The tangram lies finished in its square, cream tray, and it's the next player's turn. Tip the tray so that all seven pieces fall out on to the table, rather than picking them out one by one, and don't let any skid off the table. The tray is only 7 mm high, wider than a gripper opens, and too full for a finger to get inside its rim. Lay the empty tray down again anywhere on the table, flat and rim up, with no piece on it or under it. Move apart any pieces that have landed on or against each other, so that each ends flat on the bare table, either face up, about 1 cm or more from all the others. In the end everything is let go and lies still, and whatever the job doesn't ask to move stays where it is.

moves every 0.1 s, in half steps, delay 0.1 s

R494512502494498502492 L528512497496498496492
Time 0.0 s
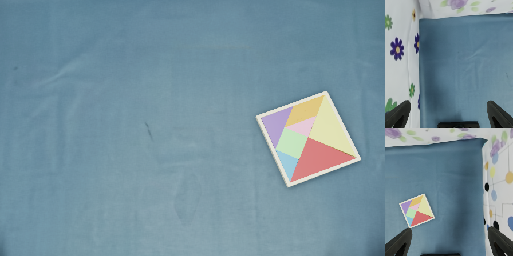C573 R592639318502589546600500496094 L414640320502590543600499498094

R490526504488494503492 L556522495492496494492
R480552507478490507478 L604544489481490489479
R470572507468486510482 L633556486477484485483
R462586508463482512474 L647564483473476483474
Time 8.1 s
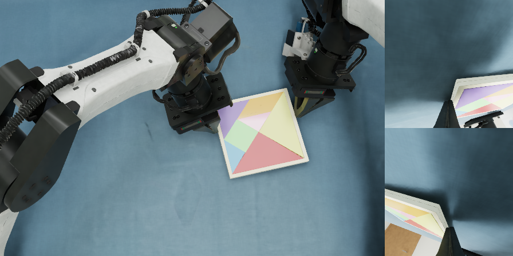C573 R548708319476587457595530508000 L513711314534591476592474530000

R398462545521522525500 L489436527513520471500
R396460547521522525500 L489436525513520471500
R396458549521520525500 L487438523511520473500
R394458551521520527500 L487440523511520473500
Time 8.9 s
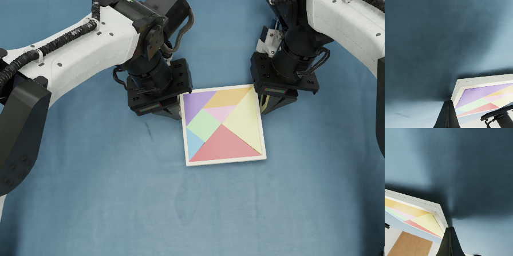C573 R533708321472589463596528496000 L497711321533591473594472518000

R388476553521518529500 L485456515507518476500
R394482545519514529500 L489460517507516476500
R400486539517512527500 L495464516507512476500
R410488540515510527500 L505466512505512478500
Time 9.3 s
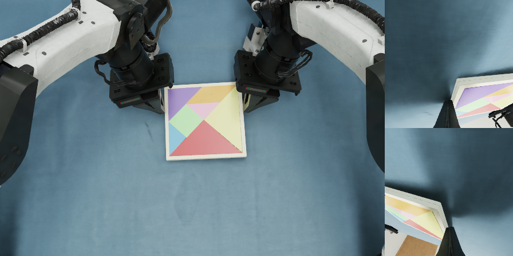C573 R526708321471589466596528492000 L490711323533590472595470513000

R416492544515510527500 L508470508505510480500
R436504543515508521500 L504482502503508486500
R452512544517508517500 L496496496500506492500
R470506542517506513500 L480498495498504498500
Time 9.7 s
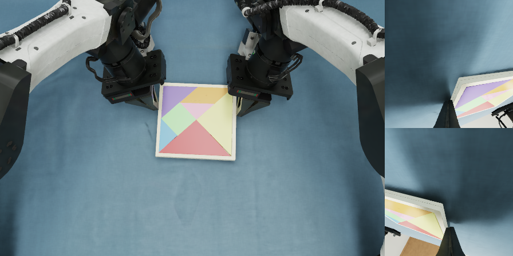C573 R524710321471589465596527489000 L488711325534590472594468510000

R488502539517506511500 L464498494498502504500
R488500537515504511500 L466498494
R486498537515504511500 L472498493
R484496537514504509500 L472498493498502506500
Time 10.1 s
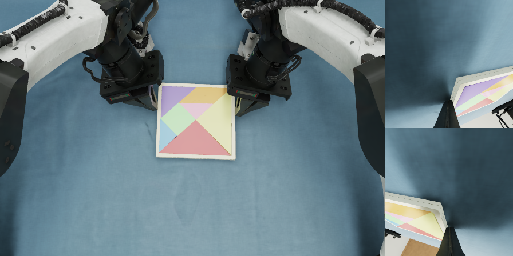C573 R523711321471589466596527488000 L488711325536589472593466509000

R484496535514504509500 L472498493498502506500
R484496535515504511500 L472498493498500508500
R486496537515504511500 L472498493498500508500
R486496533514504509500 L476498493498500508500
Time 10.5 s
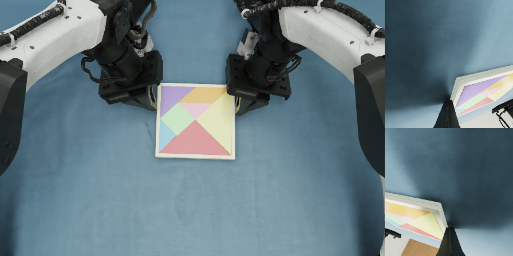C573 R523711322470589467595528489000 L487711324536589471593465510000

R489496527512504507500 L482498495498502508500
R493496520508504506500 L486496495498502506500
R497496514506502504500 L490496494
R498496510 L492496496
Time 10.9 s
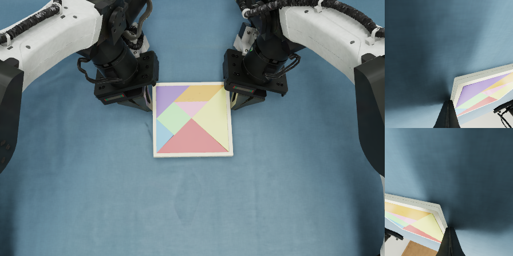C573 R521711325466589471594532489000 L485711324535589471594466509000

R502494504 L496496498
R504496502
R504496502
R504496500 L504496502
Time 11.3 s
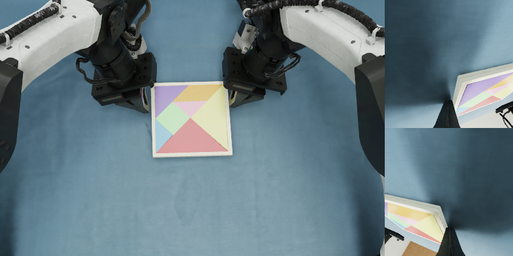C573 R521711325465589472594533490000 L484711323533590470594469509000

R504496500 L504498504
R504496500 L506496504
R504496500 L506496504
R502496500 L506498504
R502496500 L506498504
R502496500 L504498504
R502496500 L504498504
R516466501500496498500 L494468506502496498500
R530436505500492498500 L484438507502492500500
R536408502500492498500 L478410509504492498500
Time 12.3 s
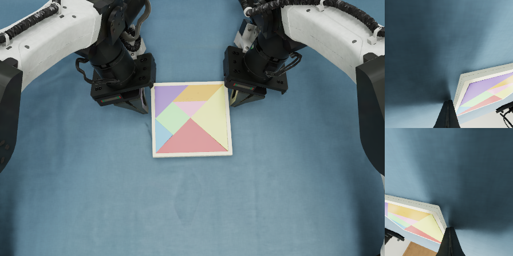C573 R522710326466590472594533489000 L483711323532590469595470510000

R538394496500492498500 L479388511506494496500
R521450481496492498500 L492436508504496496500
R505510474492492496500 L506498500
R499548470488492497500 L512538493
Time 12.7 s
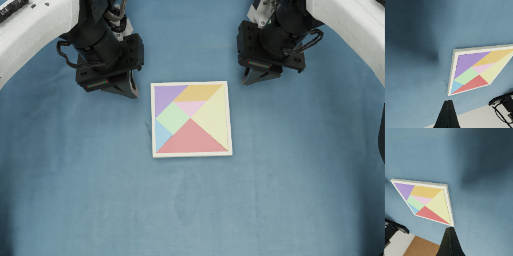C573 R525697330464591477593534490000 L481698325534590473594468512000

R495562472488492497500 L514552493
R493554484492494496500 L514548497
R492544490494494498500 L514542501
R492540490492494498500 L514534501
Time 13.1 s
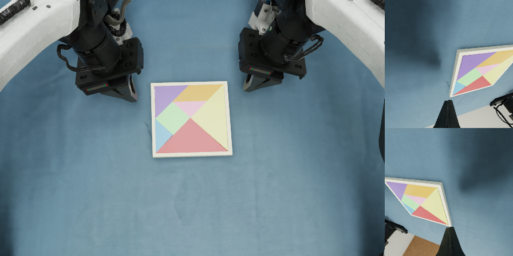C573 R526699328465590476594533490000 L480701325533590472594469512000

R493540486492494498500 L514532501
R493540486492494496500 L512532499
R493540486490494496500 L512526499
R495536486492494496500 L510516500
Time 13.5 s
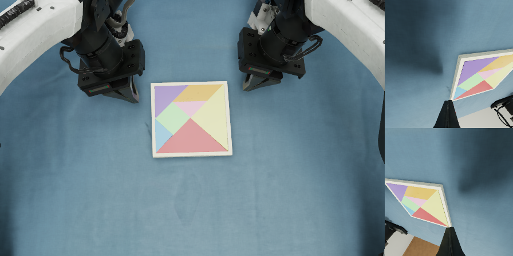C573 R526700328465590475594533490000 L481703325533590472594469512000

R497524488494494498500 L508504502
R498508494 L504498500
L502498498
L502498496
